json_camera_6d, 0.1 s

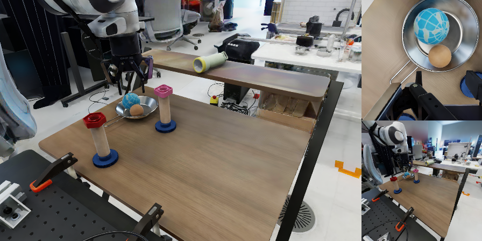R -144 -87 698, 3 84 54, 99 -11 12, 60. Camera 401, -4 -84 -55
{"arm": {"position": [-0.144, -0.087, 0.698], "rotation": [-0.161, -0.527, 0.834, 0.987, -0.112, 0.119], "gripper": 0.060}}

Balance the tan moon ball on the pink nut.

{"arm": {"position": [-0.143, -0.080, 0.713], "rotation": [-0.146, -0.534, 0.832, 0.988, -0.113, 0.101], "gripper": 0.060}}
